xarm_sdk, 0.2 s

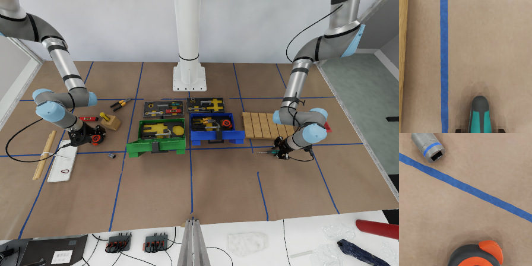R 512 -574 16, 0 0 -100, 41 -91 0, 80. L 641 532 16, 0 0 -100, 100 -1 0, 44. Camera 856 -3 807, -42 7 -91, 6 100 5
right.set_servo_cartesian([511.6, -573.7, 16.5, 179.9, 0.3, 24.5])
right.set_gripper_position(781)
left.set_servo_cartesian([640.7, 531.6, 16.4, -179.8, -0.2, 89.4])
left.set_gripper_position(422)

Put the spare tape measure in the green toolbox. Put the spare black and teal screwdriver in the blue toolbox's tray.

right.set_servo_cartesian([511.5, -574.7, 17.4, 179.9, 0.3, 24.8])
right.set_gripper_position(384)
left.set_servo_cartesian([640.7, 531.7, 16.6, -179.8, -0.2, 89.4])
left.set_gripper_position(35)
